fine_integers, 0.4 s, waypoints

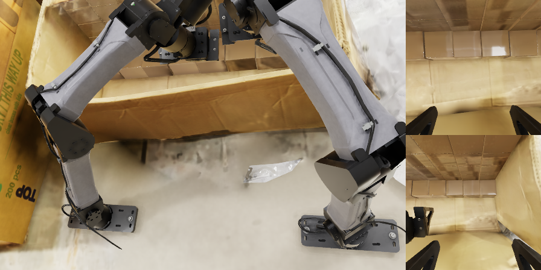R 317 -148 361, 58 0 -82, 1 -100 1, 92. L 370 26 224, 43 -2 -90, -2 -100 1, 92. Camera -115 -204 853, 38 27 -88, 10 -96 -25
31724,-14833,36064,29909,185,9528,9160,36968,2550,22442,30496,-257,6873,9156

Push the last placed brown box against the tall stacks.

31711,-14814,36068,29904,197,9462,9172,33492,4062,30494,30339,45,8423,9153
